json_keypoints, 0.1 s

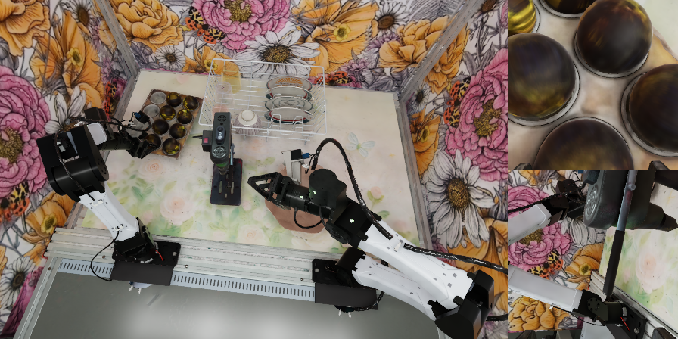R 153 -15 259, 31 91 -27, 20 -34 -92, 69. L 376 392 50, 53 -47 -71, -64 -77 3, 67. Camera -133 -23 895, 46 3 -89, 10 -99 2
{"right": {"points": [116.2, -124.6, 291.2, 144.6, -0.1, 300.1, 162.3, -30.4, 217.8]}, "left": {"points": [312.6, 448.1, 134.8, 348.0, 358.7, 51.0, 403.6, 425.0, 48.4]}}

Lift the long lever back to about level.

{"right": {"points": [116.2, -124.7, 291.1, 144.5, 0.0, 300.3, 162.4, -30.6, 217.2]}, "left": {"points": [304.0, 452.4, 163.2, 338.6, 361.5, 80.3, 395.5, 428.4, 77.3]}}
